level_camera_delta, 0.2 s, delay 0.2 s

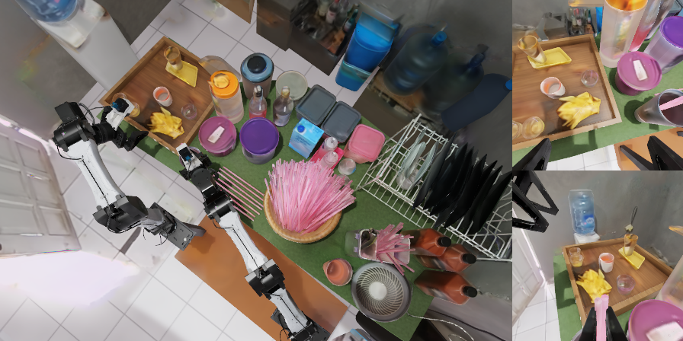R -238 1024 297, -54 20 82, 83 0 55, 10. L -389 975 367, 55 67 50, 69 -2 -72, 94. Camera 1264, 0 98 21, 100 0 0

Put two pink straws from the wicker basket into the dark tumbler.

R500499500500500501499 L500500500500500500501
